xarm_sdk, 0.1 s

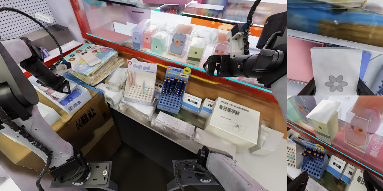R 277 -276 196, 82 0 -58, 0 -100 0, 93. L 333 383 21, 21 -6 -98, -38 -93 -2, 65. Camera -82 2 454, 65 -2 -76, -2 -100 1
right.set_servo_cartesian([276.8, -275.8, 196.4, 179.6, -54.9, 0.3])
right.set_gripper_position(850)
left.set_servo_cartesian([333.2, 382.9, 20.9, -178.7, -12.3, -22.4])
left.set_gripper_position(590)

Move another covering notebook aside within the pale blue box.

right.set_servo_cartesian([276.8, -275.8, 196.5, 179.6, -54.9, 0.3])
left.set_servo_cartesian([350.7, 414.7, 26.0, -179.6, -11.7, -29.1])
left.set_gripper_position(542)
